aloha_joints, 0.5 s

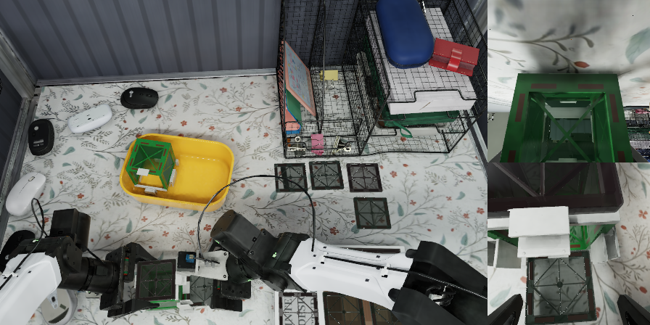R joints 55 103 58 -12 -17 -27, 198 77 43, 4 60 -80, 100 -4 2, 88. L joints 2 78 37 -51 44 -87, 186 188 61, 0 -72 -70, 100 0 -1, 77. Camera -5 11 864, 49 -1 -87, -5 -100 -1
[0.034, 1.369, 0.642, -0.888, 0.773, -1.516, 0.86, 0.968, 1.803, 1.019, -0.202, -0.295, -0.479, 0.99]

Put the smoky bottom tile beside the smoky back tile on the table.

[0.036, 1.368, 0.639, -0.896, 0.720, -1.507, 0.40, 0.976, 1.817, 0.997, -0.137, -0.355, -0.496, 1.00]
